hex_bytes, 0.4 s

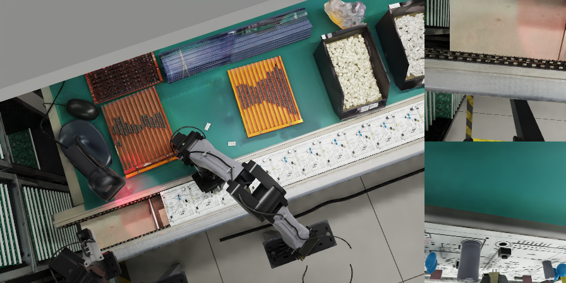R 16 1323 104, 28 88 -40, 82 0 57, 7. L -304 1233 -113, -7 99 15, 91 0 42, 30. Camera 1337, 0 98 19, 100 0 0

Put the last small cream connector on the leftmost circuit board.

8038038057FB80B809FA2800800800800800800AC4
